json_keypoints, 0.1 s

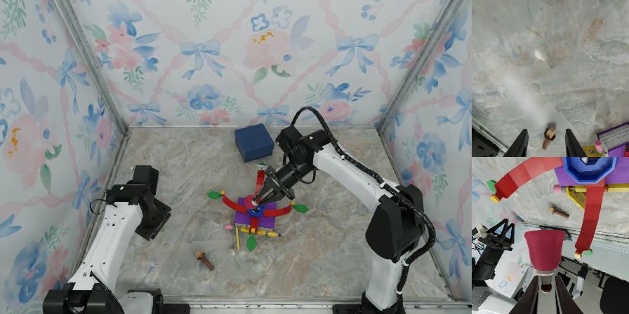R 261 8 204, -36 71 -60, -53 -69 -50, 16. L 218 300 124, 16 -1 -99, 85 -51 14, 38. Camera -119 70 881, 62 0 -78, 0 -100 0
{"right": {"points": [304.2, -77.2, 275.7, 270.6, 20.9, 212.7, 251.2, -4.1, 194.6]}, "left": {"points": [198.2, 300.5, 242.3, 242.2, 285.0, 128.1, 193.5, 314.5, 119.8]}}

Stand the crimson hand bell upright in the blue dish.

{"right": {"points": [319.3, -85.8, 289.4, 282.6, 13.7, 232.3, 268.7, 1.3, 223.3]}, "left": {"points": [197.9, 300.6, 242.2, 242.3, 284.9, 128.1, 193.3, 314.7, 119.7]}}
